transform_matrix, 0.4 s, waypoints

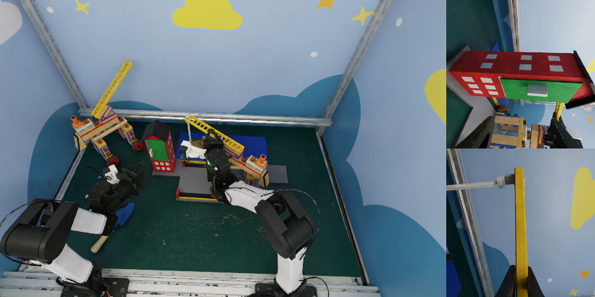R 473 -38 252, 99 14 5, -4 -5 100, 10. L 381 216 141, 91 -41 -6, 7 -1 100, 61. Camera -115 -76 901, 62 -1 -78, 3 -100 3
right matrix: -0.147 -0.043 0.988 0.473 0.988 -0.051 0.145 -0.038 0.044 0.998 0.050 0.252; gripper: 0.010
left matrix: 0.409 0.066 0.910 0.381 0.912 -0.006 -0.409 0.216 -0.022 0.998 -0.062 0.141; gripper: 0.061

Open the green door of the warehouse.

right matrix: -0.147 -0.043 0.988 0.474 0.988 -0.051 0.144 -0.038 0.044 0.998 0.050 0.253; gripper: 0.006
left matrix: 0.394 0.020 0.919 0.381 0.919 -0.004 -0.394 0.218 -0.004 1.000 -0.020 0.151; gripper: 0.062
